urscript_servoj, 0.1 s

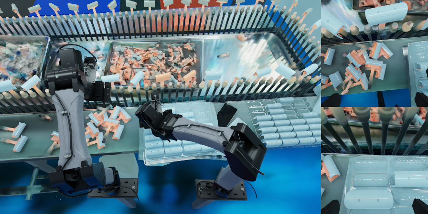R joints 57 91 62 -23 33 39, 289 62 151, 72 14 -68, 14 -99 -5, 92. L joints 13 77 98 -83 8 11, 279 273 315, 47 -2 -89, 0 -100 2, 92. Camera -142 28 907, 53 1 -85, 2 -100 0
servoj([1.0016, 1.5917, 1.0872, -0.4061, 0.5683, 0.6816]) # right
rq_move(0) # right
servoj([0.2182, 1.3386, 1.7077, -1.4545, 0.1327, 0.1900]) # left
rq_move(0) # left

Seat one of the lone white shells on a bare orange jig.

servoj([1.0124, 1.6397, 1.1331, -0.4205, 0.5755, 0.6917]) # right
